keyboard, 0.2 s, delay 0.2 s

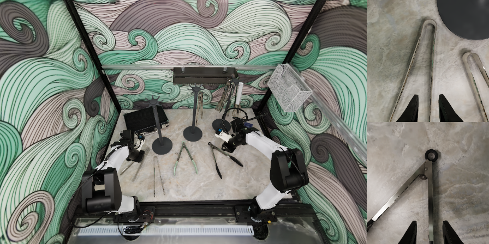R 256 804 477, -28 93 24, 65 0 76, 32. L -262 818 413, 7 96 27, 97 0 -26, 26. Camera 887, 0 76 65, 100 0 0

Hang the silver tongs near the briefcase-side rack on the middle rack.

R> d3 f4 s1 k1 l1 x1 L> x1
